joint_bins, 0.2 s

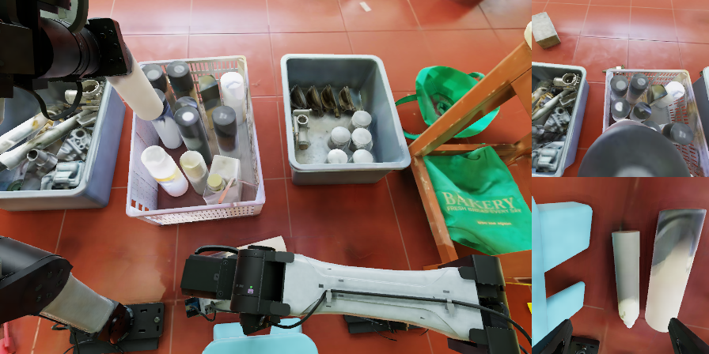R joints 79 98 83 -73 -3 -23, 48 4 133, -5 4 -100, 98 22 -4, 87. L joints -22 105 143 -84 -18 -20, 400 209 403, 72 5 -69, 9 -100 2, 46. Camera 45 -1 717, 39 -6 -92, -6 -100 4

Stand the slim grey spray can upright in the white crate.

129 130 121 136 129 126 236 128 129 129 127 127 127 4
